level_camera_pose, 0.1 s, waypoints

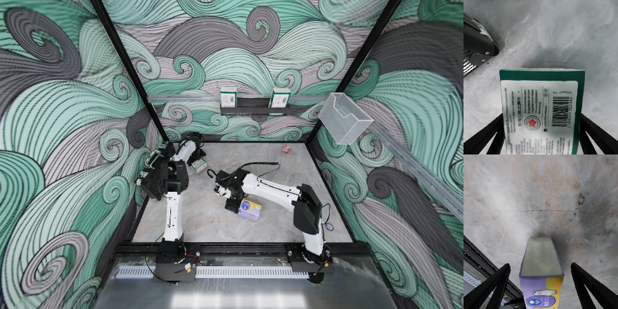R 22 709 272, -2 100 2, 38 -1 93, 93. L -254 758 584, -21 96 20, 69 0 73, 93. Camera 802, 0 76 65, 100 0 0
R506677318498600502538499593093 L436689396479596520569500573093

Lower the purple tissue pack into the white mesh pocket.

R506678318496600503537499593094 L436689396479596520569499573094
